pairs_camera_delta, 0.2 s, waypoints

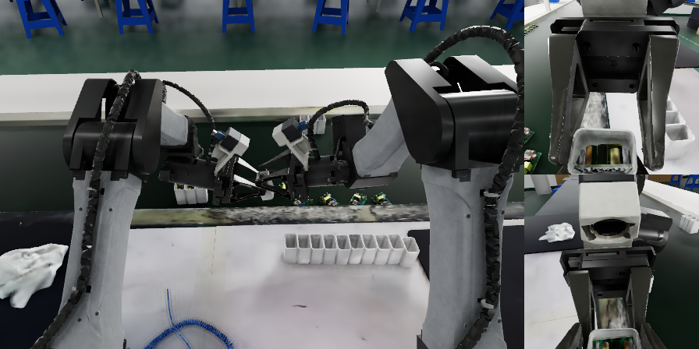R 2 2 684, -97 7 25, 16 -61 78, 45. L -3 22 703, 98 19 4, -9 62 -78, 35. Camera 573, -1 -76 -65

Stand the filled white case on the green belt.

R: position x=+17 y=-17 z=-16 rotation rx=+1.1 ry=+0.2 rz=+0.3 grip=+1 | L: position x=-17 y=-8 z=+20 rotation rx=-0.2 ry=-4.7 rz=-1.3 grip=-6
